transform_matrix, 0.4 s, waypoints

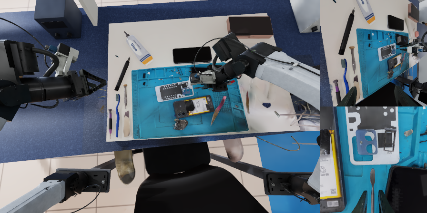R 383 -80 19, -3 35 -94, 99 14 3, 18. L 321 300 180, 36 -60 -72, 0 -77 64, 56. Camera 160 100 608, 22 1 -98, 1 -100 -1
right matrix: -0.138 0.990 -0.025 0.383 0.925 0.138 0.354 -0.080 0.354 0.025 -0.935 0.019; gripper: 0.018
left matrix: 0.934 0.005 0.357 0.321 0.233 -0.765 -0.600 0.300 0.271 0.644 -0.716 0.180; gripper: 0.056

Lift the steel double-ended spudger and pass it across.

right matrix: -0.130 0.991 -0.041 0.382 0.932 0.136 0.336 -0.082 0.339 0.005 -0.941 0.010; gripper: 0.015
left matrix: 0.934 0.006 0.357 0.321 0.234 -0.766 -0.599 0.300 0.270 0.643 -0.717 0.180; gripper: 0.057
